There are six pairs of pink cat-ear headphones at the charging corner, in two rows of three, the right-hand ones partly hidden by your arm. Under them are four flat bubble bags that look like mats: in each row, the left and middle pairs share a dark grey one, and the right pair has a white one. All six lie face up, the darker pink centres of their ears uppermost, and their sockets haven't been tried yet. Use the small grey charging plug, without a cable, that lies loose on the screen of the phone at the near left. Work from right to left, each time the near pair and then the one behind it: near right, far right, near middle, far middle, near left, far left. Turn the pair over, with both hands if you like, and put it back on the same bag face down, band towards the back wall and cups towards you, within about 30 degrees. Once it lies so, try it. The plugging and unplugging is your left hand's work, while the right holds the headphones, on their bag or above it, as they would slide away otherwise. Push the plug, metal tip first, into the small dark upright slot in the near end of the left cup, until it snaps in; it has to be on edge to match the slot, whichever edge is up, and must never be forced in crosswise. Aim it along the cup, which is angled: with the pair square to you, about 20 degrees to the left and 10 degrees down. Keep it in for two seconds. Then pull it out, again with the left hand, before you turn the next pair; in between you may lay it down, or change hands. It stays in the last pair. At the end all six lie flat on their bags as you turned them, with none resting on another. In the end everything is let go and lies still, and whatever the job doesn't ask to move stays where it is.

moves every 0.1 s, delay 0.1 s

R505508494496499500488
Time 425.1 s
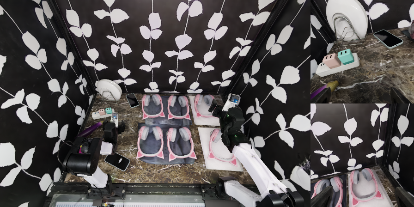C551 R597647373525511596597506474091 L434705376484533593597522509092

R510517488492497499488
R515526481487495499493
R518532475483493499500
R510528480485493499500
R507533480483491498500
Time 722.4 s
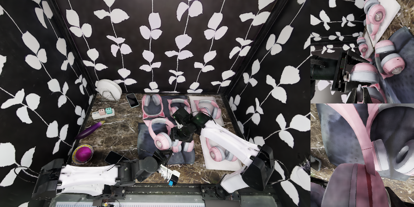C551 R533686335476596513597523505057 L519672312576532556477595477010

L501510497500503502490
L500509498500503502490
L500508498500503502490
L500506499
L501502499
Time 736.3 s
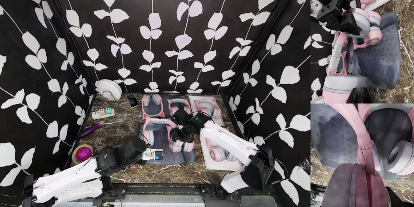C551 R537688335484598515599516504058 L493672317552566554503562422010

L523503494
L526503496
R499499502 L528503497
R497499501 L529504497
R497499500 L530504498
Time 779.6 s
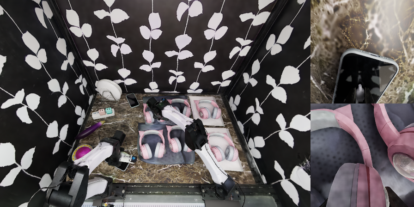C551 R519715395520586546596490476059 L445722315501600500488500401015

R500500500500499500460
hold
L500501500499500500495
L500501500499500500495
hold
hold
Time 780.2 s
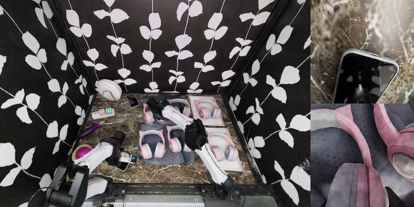C551 R519716395520586546596490476058 L445722315501600499488500401011

hold
hold
L500501499499500500488
L500501500500500500488
L500501500500500500490
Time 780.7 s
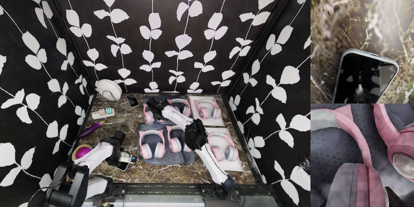C551 R519716395521586546596490476058 L445722315501600499488500401010

L500501500500500500490
L500501500500500500490
R500485498 L501487500
R502471496 L501474500
R502458493499498504490 L506463506504502497490
R501447490498496508490 L511456513509505493490
R496454492498494514490 L516464516512508490490
R494461493499492518490 L520474517513511487490
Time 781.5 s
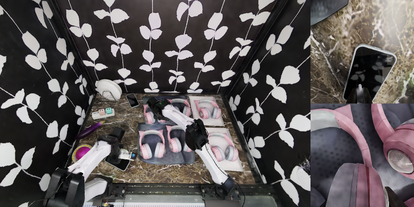C551 R520712392519589542597489479058 L447712319506600507485508401010

R493468498501494516490 L522481520515512486490
R490473504503496513490 L524481526518512485490
R487474509506497511490 L526480530521512484490
R488474508506498509490 L527481531521513483490
R490474507505499508490 L527482530521513483490
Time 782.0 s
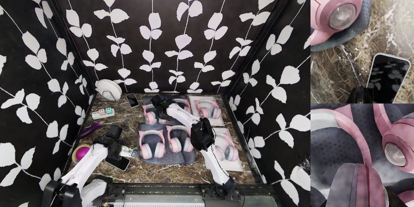C551 R521711389511592539598496483058 L453708325521596520476525406010

R491471508506499508490 L528480531522513483490
R492471508506500507490 L529478532523514482490
R493474508506500506490 L529476533524514482490
R496482506504500504490 L529475533525514482490
R498494504 L530474533525514482490
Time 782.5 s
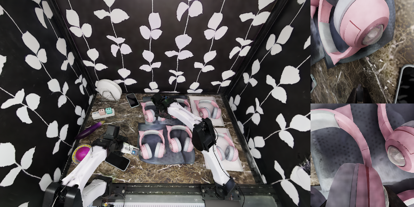C551 R518705391505590543599503484058 L461706334542584535471549418010

R501504501 L530474533525514482490
R502508499 L530473534525514481490
R502508499 L529471533525513481490
R501508498 L529469533526514481490
R501508498 L529466533527514481490
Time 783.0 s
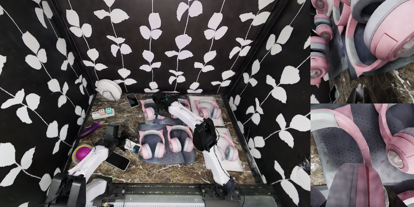C551 R518702392503590545599505484058 L469703344562565543472570435010

R501508498 L528466531527513482490
R501508498 L521468524522510486490
R501507498 L519468521521509487490
R501507498 L517469519519508488490
R501507498 L516474517516507488490
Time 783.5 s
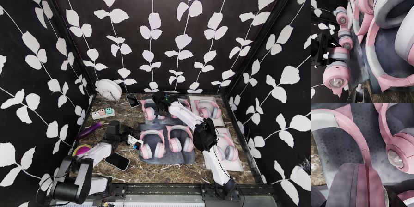C551 R518702392503590544599505484058 L477699354577544546478586454010

R501507499 L513477513514506490490
R501506499 L511477511512505491490
R500505499 L510478509511505492490
R500502500 L510480509510505492490
L510481509510505492490
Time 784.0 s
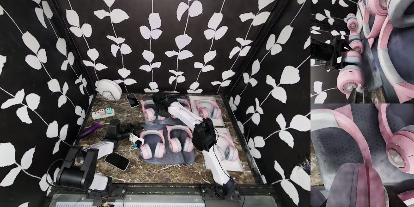C551 R518704391504590543599503484059 L481697358583532545483593466010

L510480510510504492490
L508480508509503494490
L506480506508502495490
L505481504506502496490
L504484504505501497490
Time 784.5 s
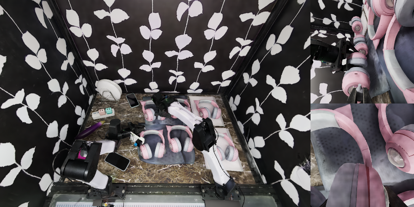C551 R518704391504590543599503484059 L482695360586526545486595471010

L504486503504501497490
L503487503504501497490
L502488503503501498490
L502491503
L501493502
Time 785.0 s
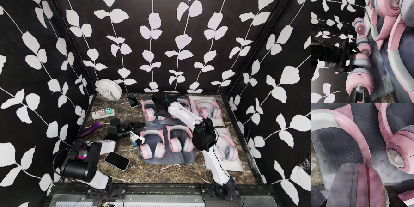C551 R518704392504590543599503484059 L483693361586523545488596473010

L501496501
L501498500
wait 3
L513502505500502499490
L524506509500504499490
L523508510499504499490
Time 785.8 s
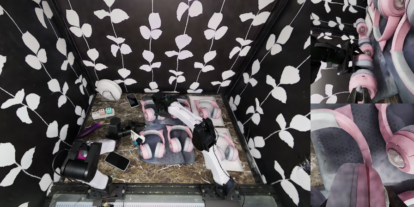C551 R518704392504590543599503484059 L487691362589521542489596476010

L519512511498502499490
L515511512499500499490
L516510512499500499490
L514511511499500500490
L508509510
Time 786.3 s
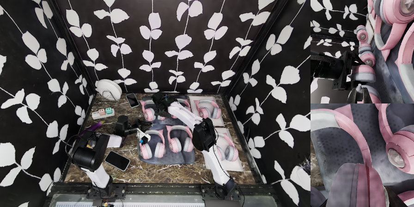C551 R518704392504590543599503484059 L495693364591520536489596475010

L504509511
L501510512
L500511513
L499512512498498501490
L499512512
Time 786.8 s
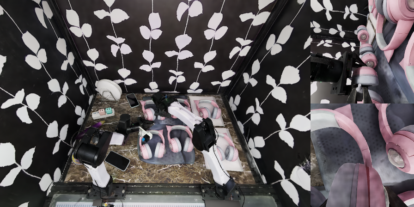C551 R518704392504590543599503484059 L497693367592519535489597476010

L498513511
L498512508
L497511505
L498510503
L498509503
